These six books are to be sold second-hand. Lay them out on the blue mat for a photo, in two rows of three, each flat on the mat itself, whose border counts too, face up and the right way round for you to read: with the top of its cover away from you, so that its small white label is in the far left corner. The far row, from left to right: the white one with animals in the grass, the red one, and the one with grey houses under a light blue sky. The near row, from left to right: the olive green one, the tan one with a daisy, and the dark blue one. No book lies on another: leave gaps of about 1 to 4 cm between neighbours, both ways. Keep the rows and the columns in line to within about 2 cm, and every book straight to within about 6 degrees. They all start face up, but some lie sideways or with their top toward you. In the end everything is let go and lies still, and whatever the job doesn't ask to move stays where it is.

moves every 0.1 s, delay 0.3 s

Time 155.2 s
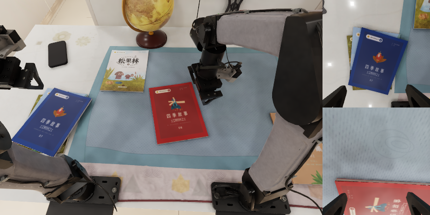C559 R531624341498600501525502403092 L402594329503597525600499494091

R473499444509437501500
R471499449510436502500
R472502455508440502500
R473504459507444502500
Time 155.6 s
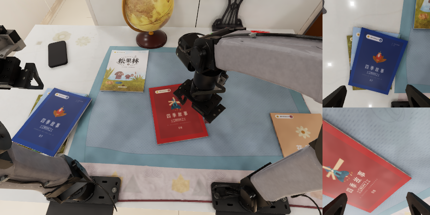C559 R522621315498600501579502439092 L402594329503597525600499494091

R478512471504456501500
R483517479503467500500
R488522493501480499500
R491527499500488498500
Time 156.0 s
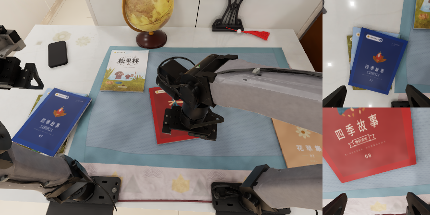C559 R515621301497600501599503488092 L402594329503597525600499494091

R494528504500494498500
R495525504501496500500
R494519505503497502500
R494516505504498503500
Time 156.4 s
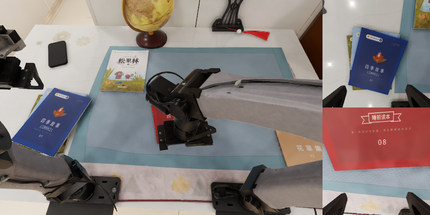C559 R512627296501600498600500509092 L402594329503597525600499494091

R495513505503498503500
R495510504503498502500
R496508504503498502500
R496508504503499502500
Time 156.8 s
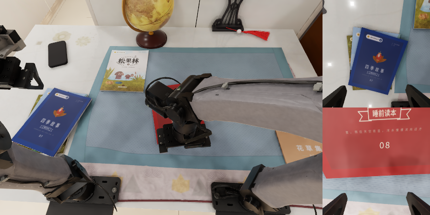C559 R512631296502600497599499510092 L402594329503597525600499494091

R497507503503499502500
R497507503503499502500
R497506503
R497503503
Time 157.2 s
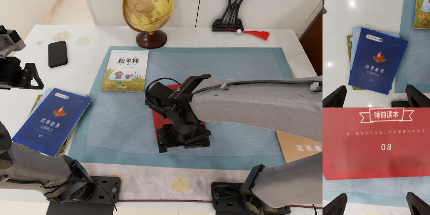C559 R512632296501600497599500510092 L402594329503597525600499494091

R498501503
hold
hold
hold
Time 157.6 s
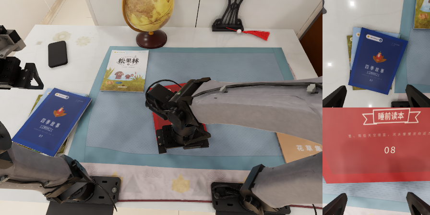C559 R511633297499600499599501511092 L402594329503597525600499494091

hold
hold
R501503499
R501506499
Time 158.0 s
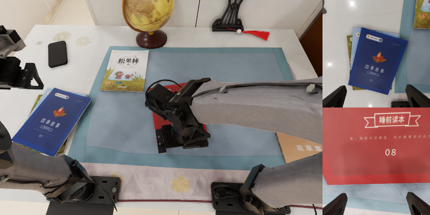C559 R511633297499600500599501511092 L402594329503597525600499494091

R500505499
R499503500
R498501501
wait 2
R499500503
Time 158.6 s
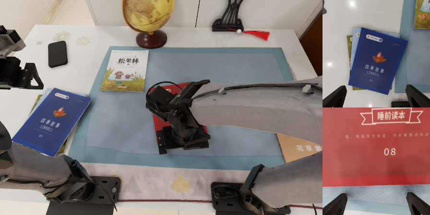C559 R511634297499600500599501511092 L402594329503597525600499494091

R498500505
R497500507
R495498510
R494498512
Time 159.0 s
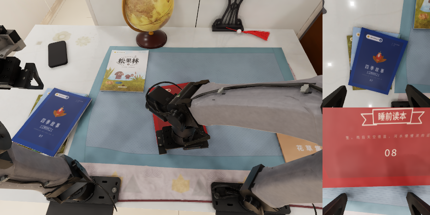C559 R511635297500600499599500512092 L402594329503597525600499494091

R494498514
R494498515500502501500
R495498516501503501500
R494498519501504501500
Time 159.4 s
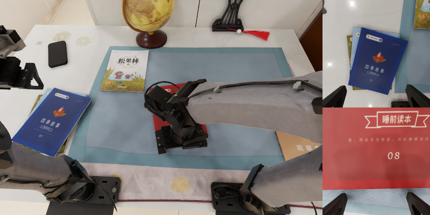C559 R510635298500600499599500514092 L402594329503597525600499494091

R494498522501505501500
R493497527501506501500
R492497530502506501500
R493498531502506500500
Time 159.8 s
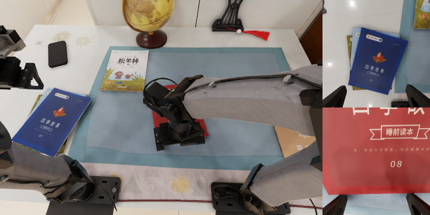C559 R509635300500600498599500513092 L402594329503597525600499494091

R493497532502506500500
R494497533502506500500
R495497534502506500500
R496497534502506500500
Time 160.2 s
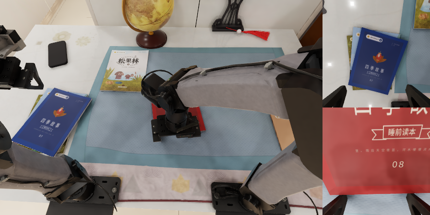C559 R507635306500600497600500509092 L402594329503597525600499494091

R496498534502505500500
R497498534502505500500
R498498533502505500500
R499498534502505500500
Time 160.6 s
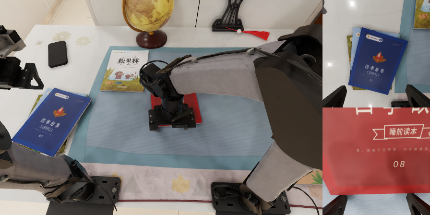C559 R504635315500600498600500504092 L402594329503597525600499494091

R499498534501505500500
R499497534501504500500
R500498534501504500500
R501498532500504499500
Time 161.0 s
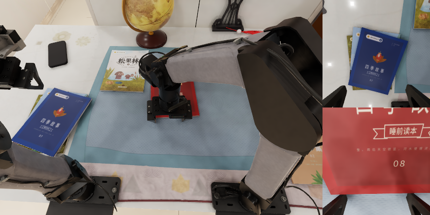C559 R503635324499600499600501500092 L402594329503597525600499494091

R502498531500504499500
R503498531500504499500
R504498530500504499500
R505499530499504499500
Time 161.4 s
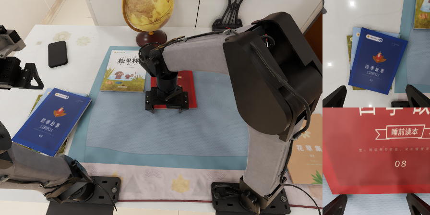C559 R501635332499600499600501497092 L402594329503597525600499494091

R505499527499503499500
R506499522499503499500
R507499518
R507499515
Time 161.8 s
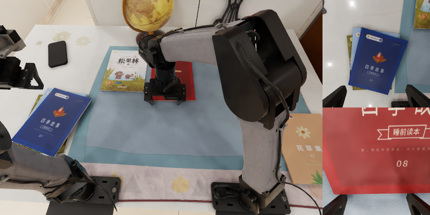C559 R500635340499600500600501494092 L402594329503597525600499494091

R507500515
R507500514
R507500512
R507500513
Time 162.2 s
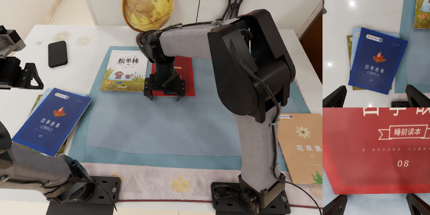C559 R500635345499600500600501493092 L402594329503597525600499494091

R507500514
R507500512
R507500509
R507500507
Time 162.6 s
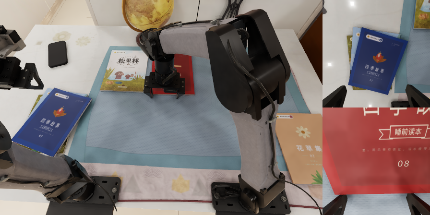C559 R500635347499600500600501493092 L402594329503597525600499494091

R507500507
R507500507
R506500505
R504500502
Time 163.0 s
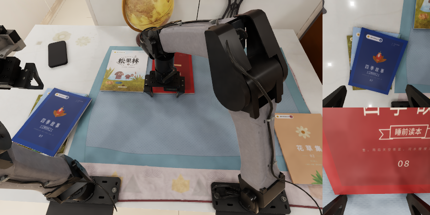C559 R500635348499600500600501493092 L402594329503597525600499494091

R502500499
hold
hold
hold
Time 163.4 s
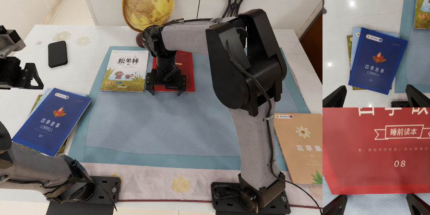C559 R502635350499600500600501492092 L402594329503597525600499494091

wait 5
R500494497 L499502499499498500500
R500488495 L497503499499497499500
R500474492500501500500 L490511497499488498500
R500459491 L483519495499479497500
R502451483502503501500 L472532492500464496500
R505446475503504502500 L463541492501454497500
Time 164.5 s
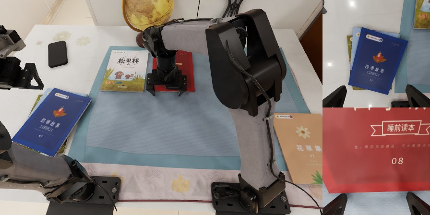C559 R503634348501600497600499492092 L402594328503597525600498496091

R511453461504505503500 L454547492498445496500
R516467449503506502500 L448548495496440495500
R518483439501507501500 L446544496492439495500
R514489441502507502500 L449540493489439494500
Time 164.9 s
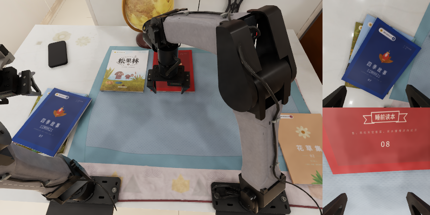C559 R505624344501600498599499489092 L394605324499597522594493534091

R513491444504508503500 L457527494490448496500
R511490449507508505500 L461513497492456500500
R510488451508509506500 L473509498494470501500
R509488452508509506500 L483511498495481500500
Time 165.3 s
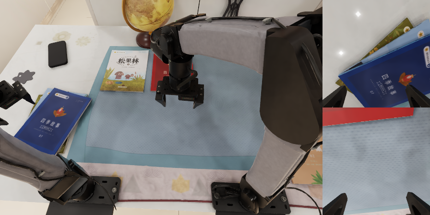C559 R514621322505600492598494483092 L380620322501600509559492580091

R510486452507509505500 L491515496494489499500
R512486449505509505500 L494515497495493499500
R515486446503509504500 L493512498496496500500
R519487442501509502500 L493511499497497501500
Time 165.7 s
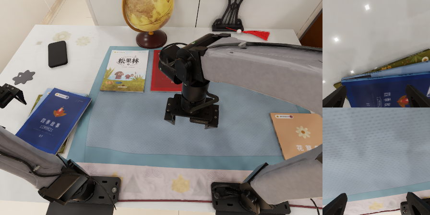C559 R519618305503600496597497476092 L375624322500600505539495592091

R518490448500509501500 L493511499498498502500
R518493454499508500500 L493511499498498502500
R514497468498508500500 L495510498498498502500
R511499477498506500500 L497510496497498501500
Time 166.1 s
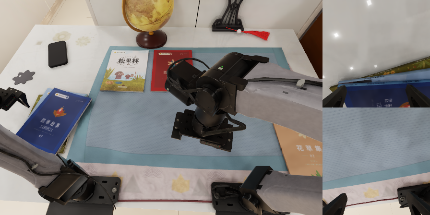C559 R523613290499600501596501471092 L375627322502600503538496593091

R507501486499504500500 L498509495497498500500
R505502489 L500509494496498500500
R504502491 L500509493496498500500
R503502492 L500508493496498500500
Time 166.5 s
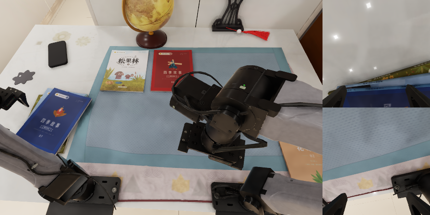C559 R525611284500600500594500466092 L373628323500600505538496593091

R503502493 L501507494497498499500
R503502493 L501505496
R502501494 L500502497
R500500496
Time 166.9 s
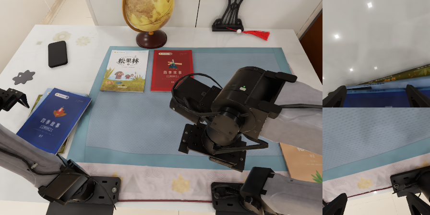C559 R526612283501600500594499465092 L373630322500600502536498593091

R500500498
hold
hold
hold
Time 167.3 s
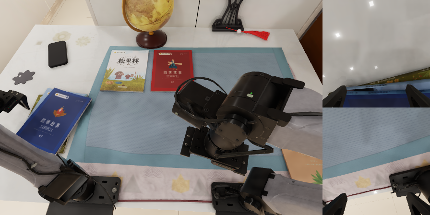C559 R526612282500600500594501465092 L373630322501600501535499593091

L501502500
L501505500
L500505501
L499503501
L499501502
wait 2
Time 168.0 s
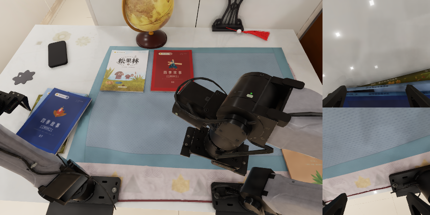C559 R527612282500600500594500465092 L373631321501600501535499594091

L502500501
L504500500
L507500499
L508498499
L507496500
L508495499
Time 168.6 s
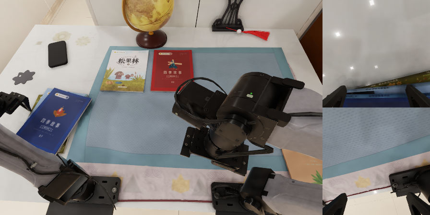C559 R526612282500600500594500465092 L374633321502600500535499594091

L510495498501499501500
L511495496
L514495494500499500500
L517496493500499499500
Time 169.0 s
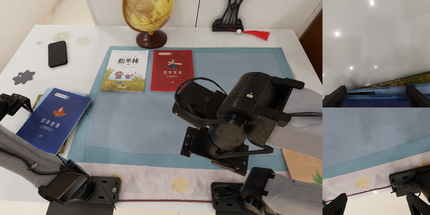C559 R526612282500600500594500465092 L375633320500600502534498594091

L520496492499498499500
L521496492
L524496491499497497500
L526496489499497496500
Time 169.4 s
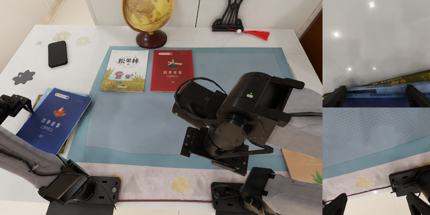C559 R526612282500600500594500465092 L376633319498600503532498595091

L528497489499496496500
L527497491499496496500
L528497492499497496500
L527497492499497496500
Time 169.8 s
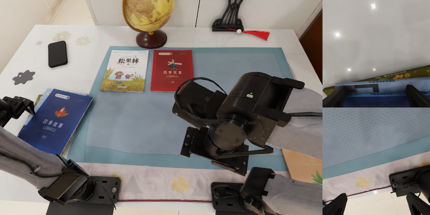C559 R526612282500600500594500465092 L379633317496600502529499596091

L528497492499497496500
L529497491499497496500
L530497491499497496500
L530497491500497496500
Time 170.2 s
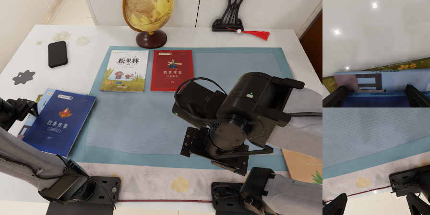C559 R526612282500600500594500465092 L384633315496600502524499597091

L530497491500497495500
L530496492500497495500
L530496492500497495500
L532497492500497495500
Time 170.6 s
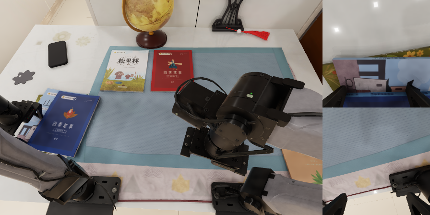C559 R526612282500600500594500465092 L388633313496600502521499598091

L533497492500497495500
L533497492500497495500
L533497492500496495500
L533498492500496495500
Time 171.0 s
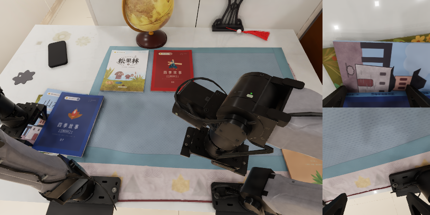C559 R526612282500600500594500465092 L394633311495600502516499599091

L534498492500496495500
L535498491500496495500
L535498491499496494500
L535498491499496494500
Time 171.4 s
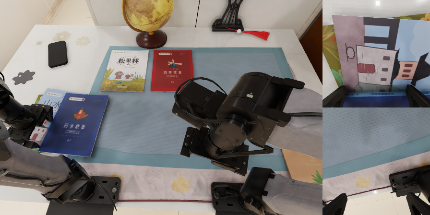C559 R526612282500600500594500465092 L400633309495600502513499599091

L533498491499496494500
L531499490499496494500
L528499490499497493500
L526499490498497493500
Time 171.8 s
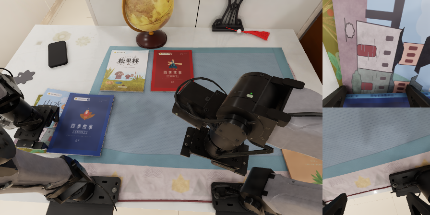C559 R526612282500600500594500465092 L406633309494600503509498600091

L525500491499498493500
L525500491500499493500
L524501491502499493500
L524502491503499493500
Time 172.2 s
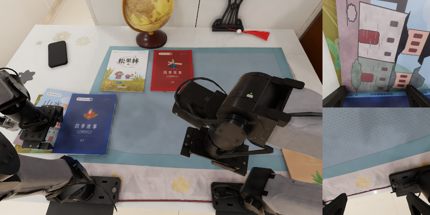C559 R526612282500600500594500465092 L409632308493600503506497600091

L524502492502500493500
L525503492501500492500
L527503493500499492500
L529503492499499492500
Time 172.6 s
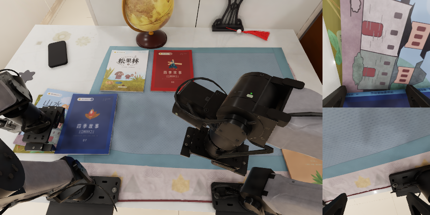C559 R527612282500600500594500465092 L411632307492599507504493600091

L530504492498499491500
L529504491497499491500
L528505490495499491500
L528506489493499491500
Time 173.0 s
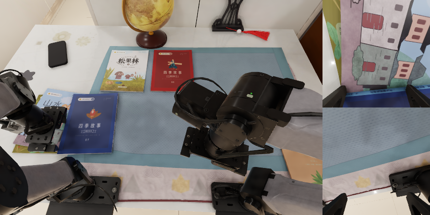C559 R527612282500600500594500465092 L413632308491599508503492600091

L529506488493499490500
L529506486493499490500
L530506485493500490500
L531506484493500490500
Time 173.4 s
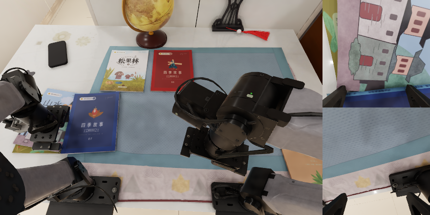C559 R527612282500600500594500465092 L415632309491599508500492600091

L535506483494500490500
L538506481494500490500
L535506480493500490500
L533506479493499490500
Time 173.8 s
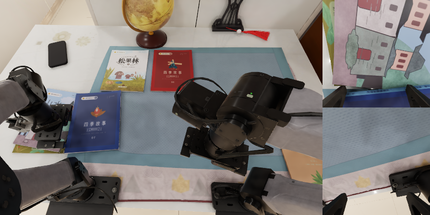C559 R527612282500600500594500465092 L418632310491599507498492600091

L530506479493498490500
L530506479493499490500
L529505479492499491500
L525504479492500491500
